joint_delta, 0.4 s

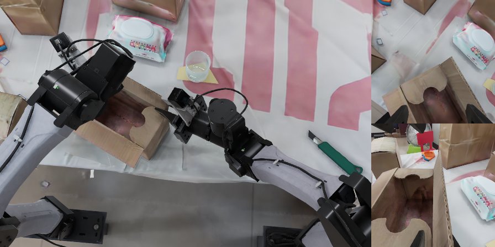R joints 48 93 48 28 -16 -7, 283 75 174, 42 86 -28, 90 -43 2, 23. L joints -32 81 87 -76 -30 -64, 296 228 254, 53 27 -80, 58 -81 10, 67. Camera -5 10 978, 30 1 -96, 8 -100 2

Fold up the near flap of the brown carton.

R555476450554618280490 L463646632344524205489
